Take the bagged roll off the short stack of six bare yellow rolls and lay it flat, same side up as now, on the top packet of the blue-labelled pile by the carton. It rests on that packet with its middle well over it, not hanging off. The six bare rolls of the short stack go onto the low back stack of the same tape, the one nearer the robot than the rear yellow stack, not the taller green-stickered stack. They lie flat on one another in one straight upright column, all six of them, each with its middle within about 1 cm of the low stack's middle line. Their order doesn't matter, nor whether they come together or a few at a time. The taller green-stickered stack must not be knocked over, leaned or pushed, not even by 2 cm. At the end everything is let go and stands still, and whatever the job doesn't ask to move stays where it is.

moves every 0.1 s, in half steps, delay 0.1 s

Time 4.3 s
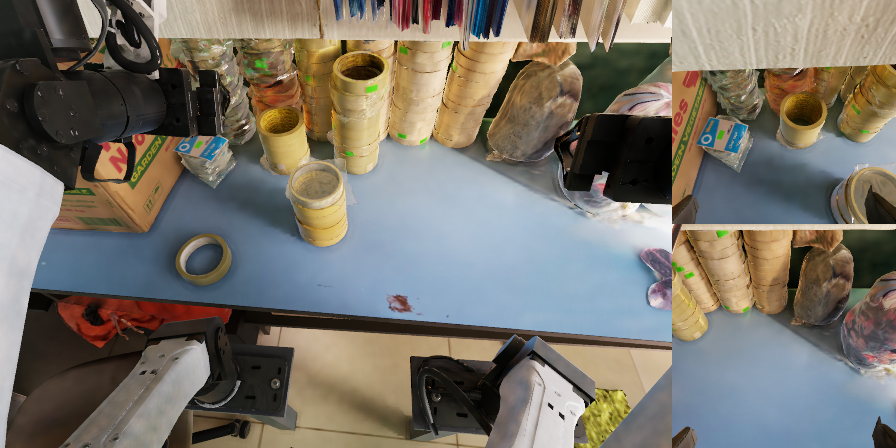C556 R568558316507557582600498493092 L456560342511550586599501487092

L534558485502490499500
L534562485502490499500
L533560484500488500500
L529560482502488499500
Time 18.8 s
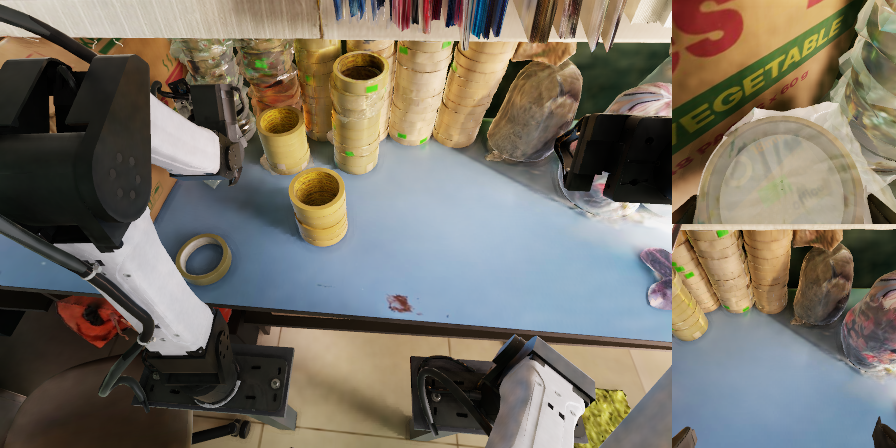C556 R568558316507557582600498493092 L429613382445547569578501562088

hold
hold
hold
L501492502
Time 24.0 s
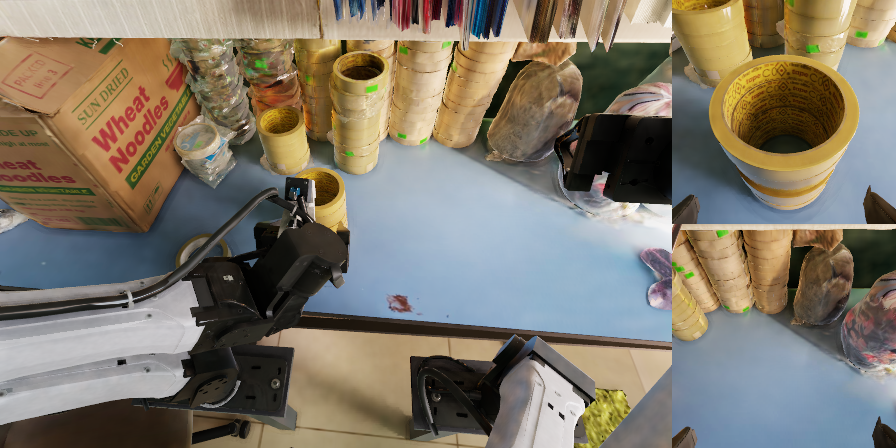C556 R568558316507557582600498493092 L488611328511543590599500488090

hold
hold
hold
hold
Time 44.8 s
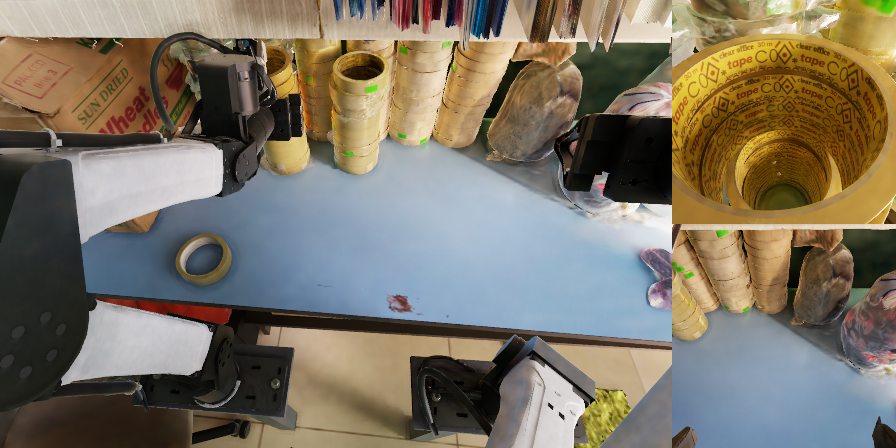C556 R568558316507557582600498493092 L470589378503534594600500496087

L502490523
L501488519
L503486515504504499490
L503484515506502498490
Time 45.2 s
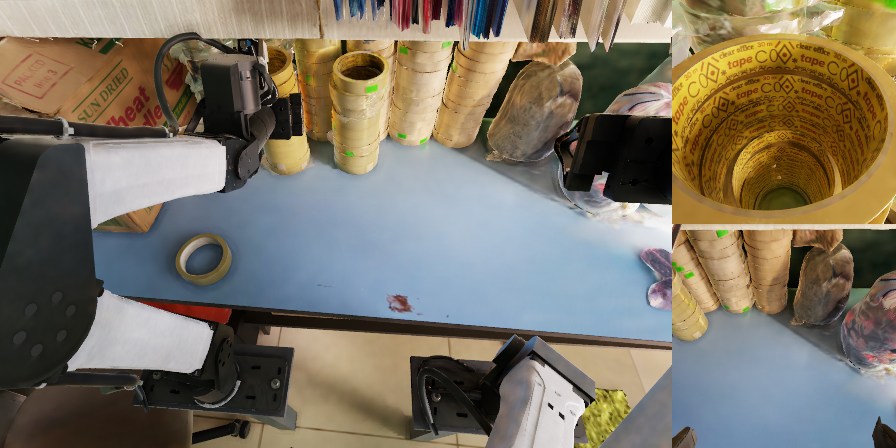C556 R568558316507557582600498493092 L470590379503534594600500496087

L503484515506502498490
L503486515
L503492510
L502496506
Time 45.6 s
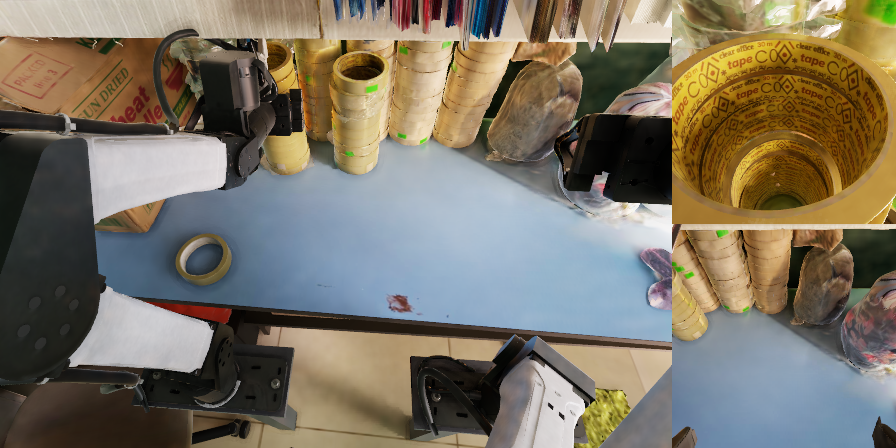C556 R568558316507557582600498493092 L470588381504533594600500496087

hold
hold
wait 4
L500506500496500501490
L502514499491500501490
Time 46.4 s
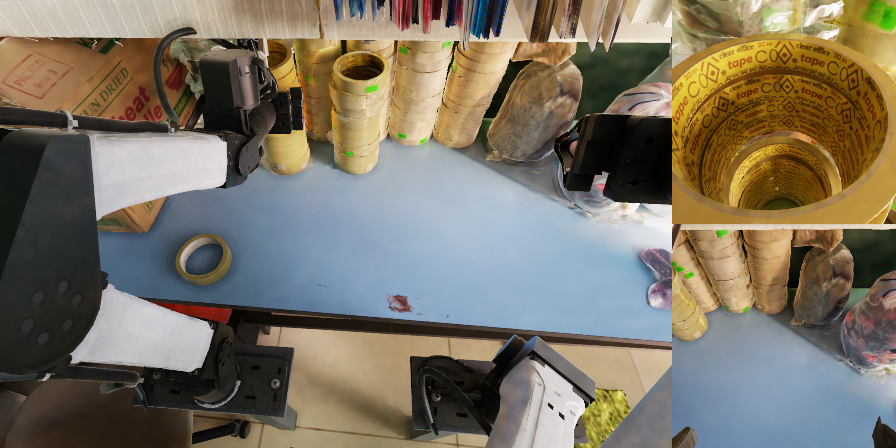C556 R568558316507557582600498493092 L470588382505532595600499495087

L502514499491500501490
L502518499491500501490
L502518499493500500490
L500516497493500500490
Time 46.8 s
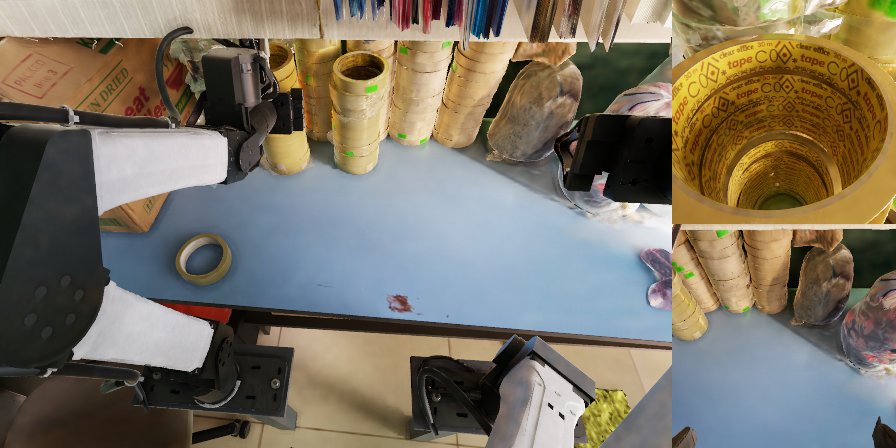C556 R568558316507557582600498493092 L470590382504535593600500495087

L502518496
L502520496
L502518496
L502516496
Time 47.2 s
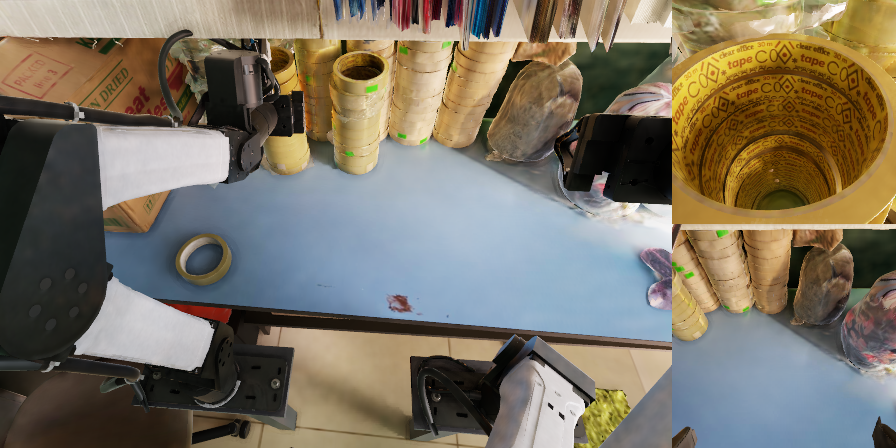C556 R568558316507557582600498493092 L470591382504536593600500495087

L501516494
L500516493
L500514493
L500514493
L500514493
L500514493
L500514493
L500514493
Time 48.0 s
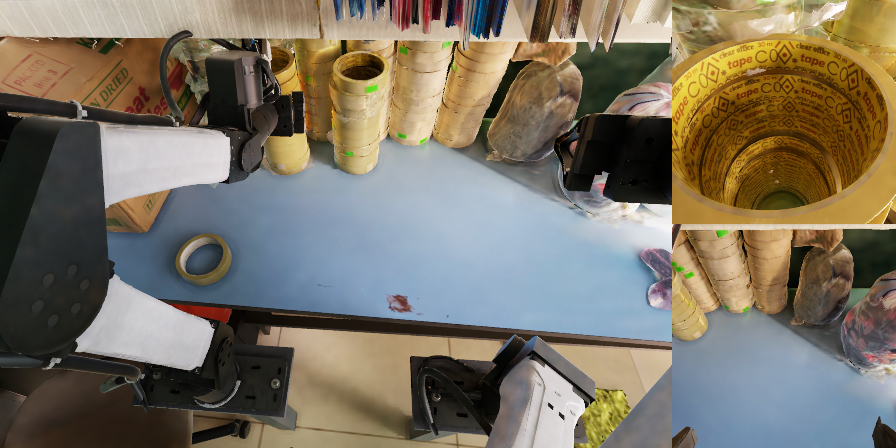C556 R568558316507557582600498493092 L470591382504537593600500495087

L501512494
L502506496
L502504499
hold
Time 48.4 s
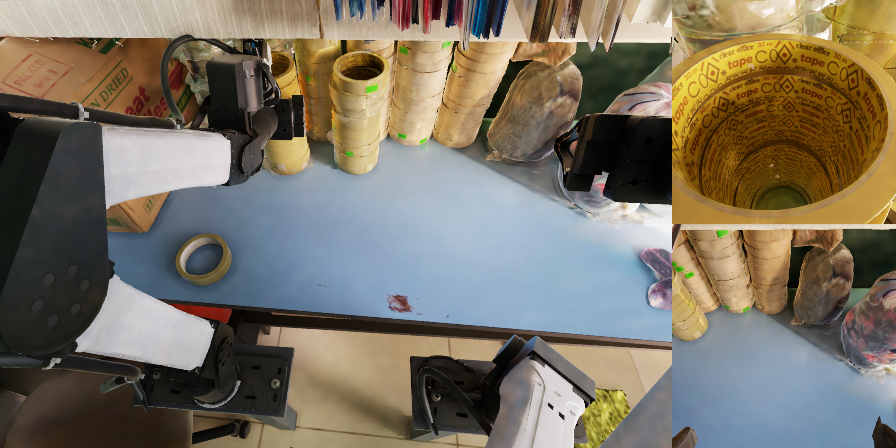C556 R568558316507557582600498493092 L470593381504538592600500495087

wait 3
L500500500500500500514
L500500500500500500505
hold
L500504497
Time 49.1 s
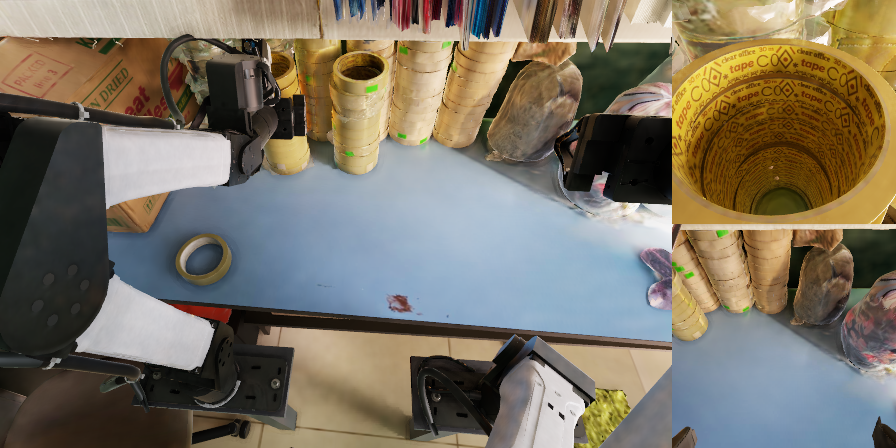C556 R568558316507557582600498493092 L470592382504537593600500495090

L500504497
L499504498
L498504494
L499502491
L498502487
L497498482
L497492475
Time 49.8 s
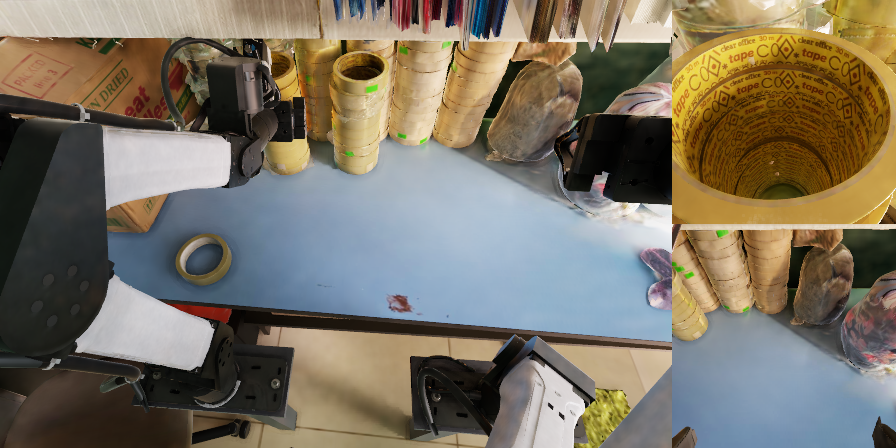C556 R568558316507557582600498493092 L470594380504538592600500495090

L498488470
L497486458
L498486450
L497486438
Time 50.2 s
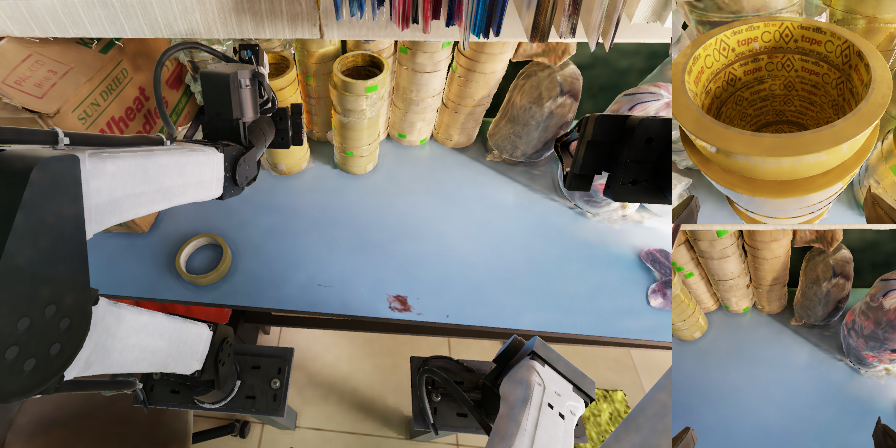C556 R568558316507557582600498493092 L470593375505538592600500495090

L496486436
L493488443
L491490460
L491492467
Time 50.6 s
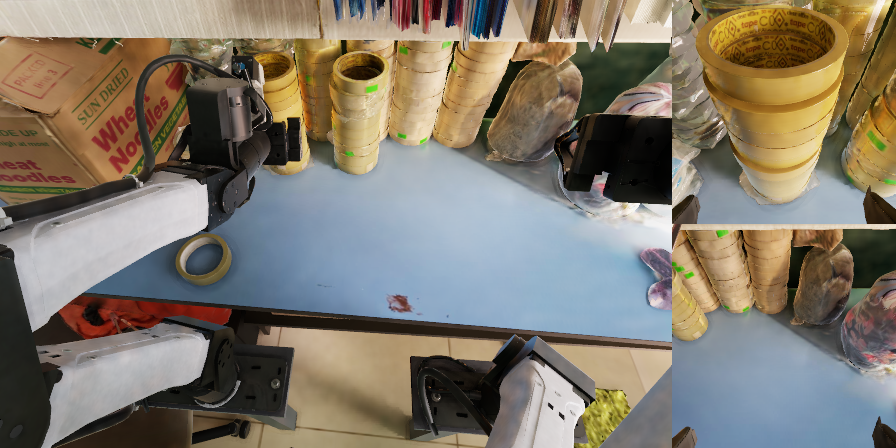C556 R568558316507557582600498493092 L470591365507538592600499493090

L492494471
L493494473
L494494477
L494496477
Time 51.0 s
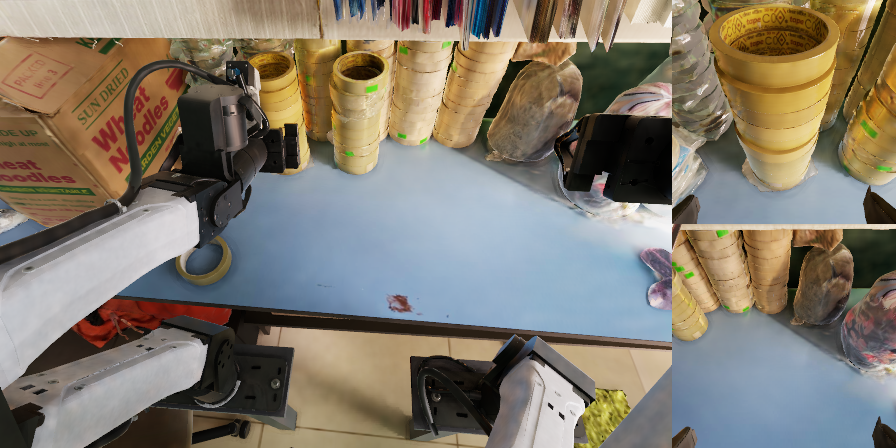C556 R568558316507557582600498493092 L469590361506538592600499493090

L493498480
L493496480
L493498480
L493498487
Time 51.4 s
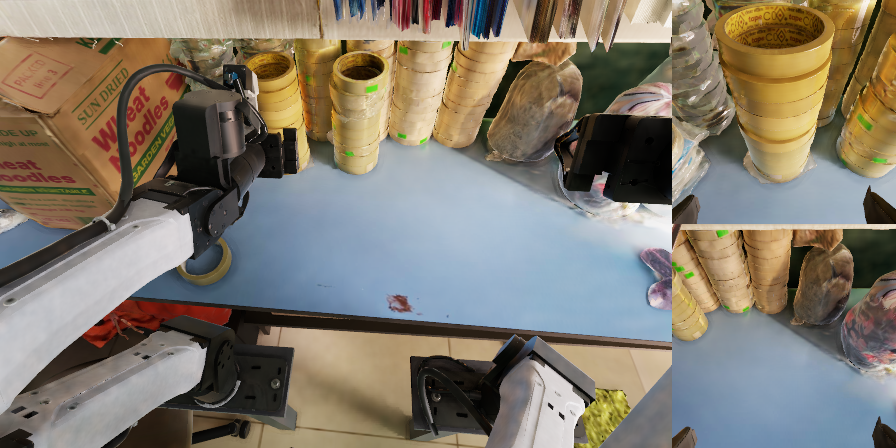C556 R568558316507557582600498493092 L469589358506538592600499493090

L493500493
L495502496
L495504496
L495502496
L495502496
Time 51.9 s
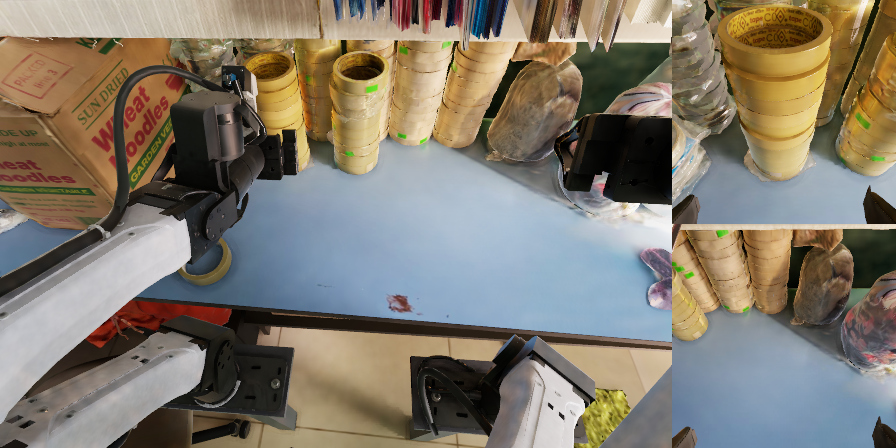C556 R568558316507557582600498493092 L469589357506537593600499494090

L495502496
hold
hold
hold
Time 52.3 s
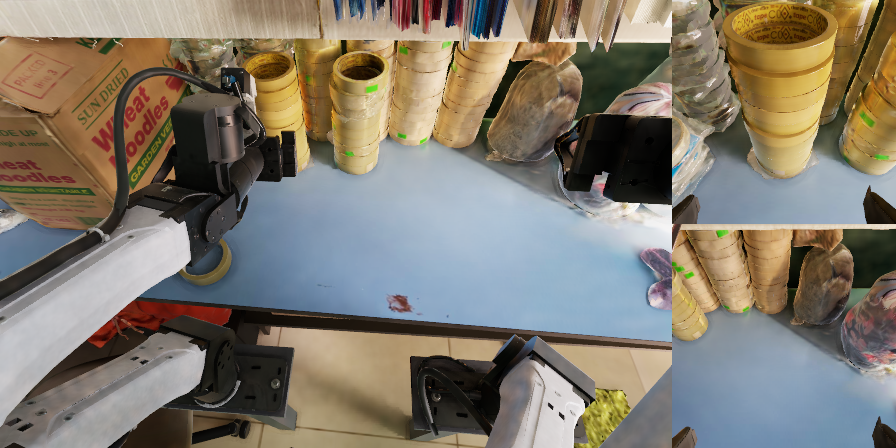C556 R568558316507557582600498493092 L468589357505537593600500495090

hold
hold
hold
hold
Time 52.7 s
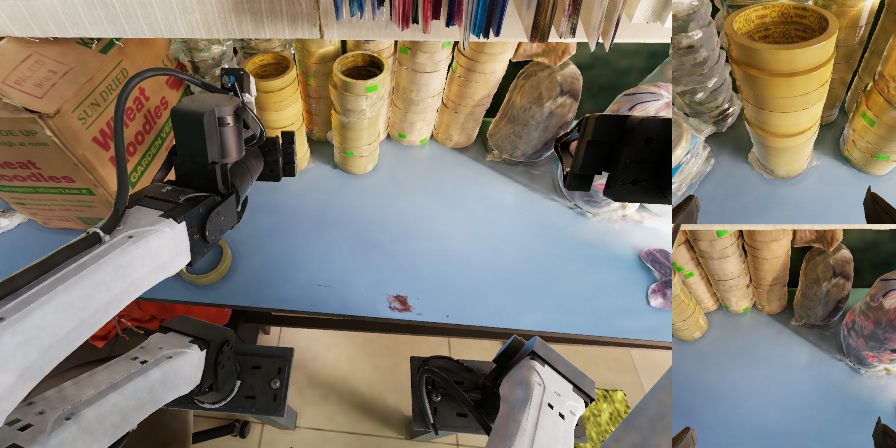C556 R568558316507557582600498493092 L468589356504537593600500495090

hold
hold
hold
hold
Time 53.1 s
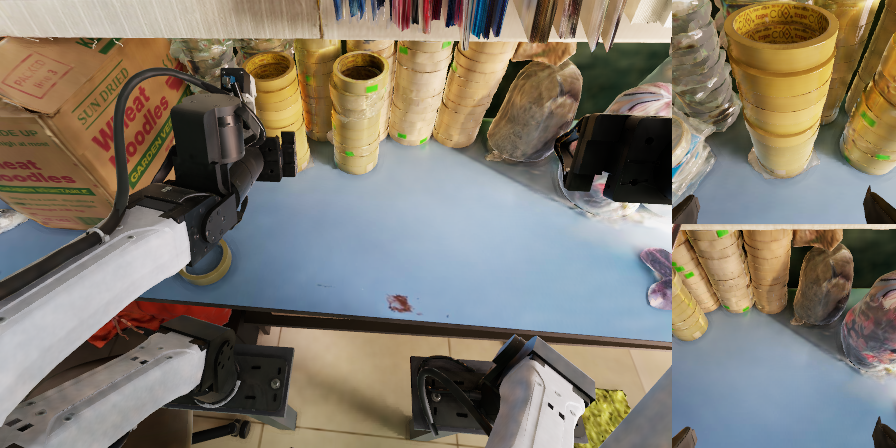C556 R568558316507557582600498493092 L468589356504537593600500495090

hold
hold
hold
hold
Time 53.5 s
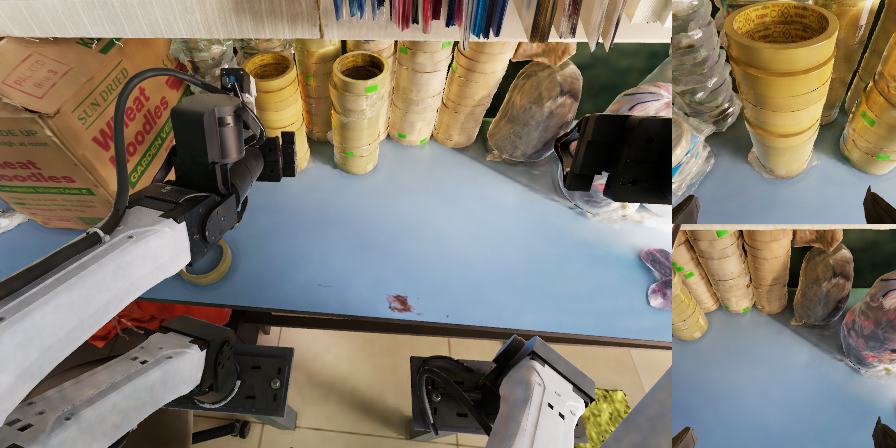C556 R568558316507557582600498493092 L468589356504537593600500495090

done
